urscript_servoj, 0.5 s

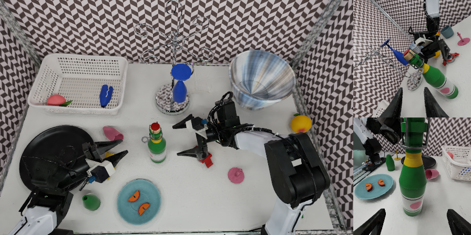R joints 17 111 57 5 -75 -50, 319 -33 108, -13 97 -20, 99 14 4, 94. L joints -8 55 14 42 52 46, 250 137 208, 50 -86 -1, -62 -35 -71, 34. Camera -12 4 851, 49 -4 -87, -2 -100 3
servoj([0.3017, 1.9365, 1.0034, 0.0957, -1.3109, -0.8715]) # right
rq_move(3) # right
servoj([-0.1388, 0.9668, 0.2381, 0.7260, 0.9050, 0.7969]) # left
rq_move(163) # left

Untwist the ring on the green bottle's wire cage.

servoj([0.3345, 1.9940, 1.0126, 0.1513, -1.3363, -0.8084]) # right
rq_move(0) # right
rq_move(162) # left
